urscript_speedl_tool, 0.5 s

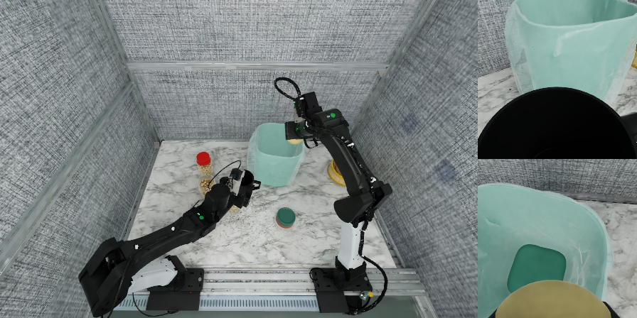R 225 545 594, -3 75 66, 100 -2 6, 60. L 14 642 414, 52 26 81, 84 1 -54, 79. Camera 876, 0 77 64, 100 0 0

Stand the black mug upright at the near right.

speedl(in_tool([-0.002, -0.049, 0.017, 0.06, 0.05, -0.06]), a=5) # right
rq_move(131) # right
speedl(in_tool([0.006, 0.105, 0.052, -0.33, 0.00, 0.09]), a=5) # left
rq_move(105) # left
